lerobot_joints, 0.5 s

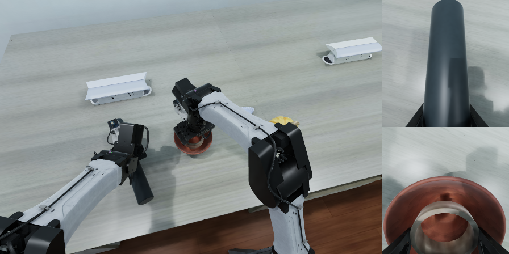R joints 20 126 105 -61 0 -1, 433 -95 76, 13 5 -99, 34 -94 0, 79. L joints -23 108 66 -19 -23 -32, 429 141 67, 57 19 -80, 27 -96 -4, 45. Camera 101 -12 701, 50 -12 -86, -23 -97 0
{"right_j1.pos": 19.7, "right_j2.pos": 125.9, "right_j3.pos": 105.2, "right_j4.pos": -61.3, "right_j5.pos": 0.0, "right_j6.pos": -0.7, "right_grip.pos": 84, "left_j1.pos": -23.0, "left_j2.pos": 107.6, "left_j3.pos": 66.1, "left_j4.pos": -18.7, "left_j5.pos": -23.3, "left_j6.pos": -31.9, "left_grip.pos": 48}

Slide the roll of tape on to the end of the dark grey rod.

{"right_j1.pos": 18.6, "right_j2.pos": 115.0, "right_j3.pos": 106.3, "right_j4.pos": -64.3, "right_j5.pos": -3.9, "right_j6.pos": -1.0, "right_grip.pos": 41, "left_j1.pos": -19.5, "left_j2.pos": 97.7, "left_j3.pos": 57.7, "left_j4.pos": -11.8, "left_j5.pos": -10.7, "left_j6.pos": -14.2, "left_grip.pos": 0}
